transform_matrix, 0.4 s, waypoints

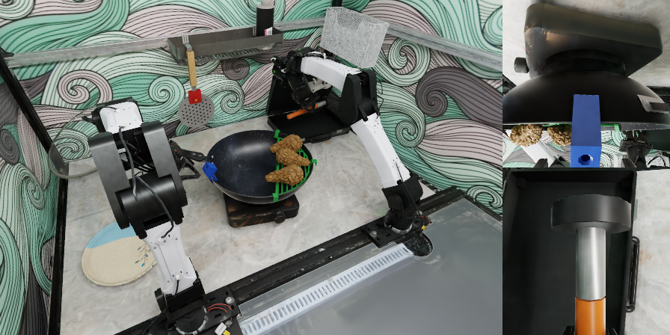R 494 -320 150, 17 -55 -82, -98 -5 -17, 17. L 273 200 200, 3 -72 -70, 100 6 -1, 44. Camera -291 292 665, 70 -32 -64, -42 -91 -1
right matrix: -0.050 -0.984 0.168 0.494 -0.832 -0.052 -0.553 -0.320 0.553 -0.167 -0.816 0.150; gripper: 0.017
left matrix: -0.052 0.998 0.033 0.273 0.695 0.060 -0.716 0.200 -0.717 -0.015 -0.697 0.200; gripper: 0.044

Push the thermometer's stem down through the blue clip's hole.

right matrix: 0.331 -0.820 0.467 0.524 -0.628 -0.560 -0.540 -0.242 0.704 -0.115 -0.700 0.222; gripper: 0.014
left matrix: -0.038 0.999 0.033 0.273 0.687 0.051 -0.724 0.199 -0.725 -0.005 -0.689 0.205
